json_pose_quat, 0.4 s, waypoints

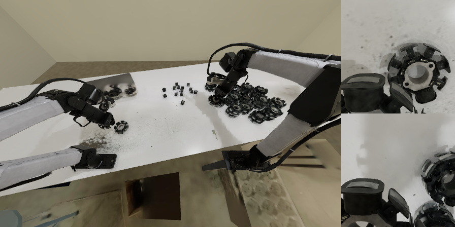R 341 -286 136, 6 6 -100, 67 -74 -1, 34. L 192 353 91, 16 -5 -99, -25 -97 1, 35. Camera -61 1 573, 54 1 -84, 0 -100 -1
{"right": {"position": [0.341, -0.286, 0.136], "rotation": [0.017, -0.932, -0.360, -0.037], "gripper": 0.034}, "left": {"position": [0.192, 0.353, 0.091], "rotation": [0.017, 0.989, -0.124, 0.082], "gripper": 0.035}}

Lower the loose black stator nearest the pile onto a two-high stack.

{"right": {"position": [0.377, -0.435, 0.158], "rotation": [0.020, -0.964, -0.252, -0.077], "gripper": 0.000}, "left": {"position": [0.216, 0.198, 0.104], "rotation": [0.036, 0.941, -0.317, 0.109], "gripper": 0.000}}
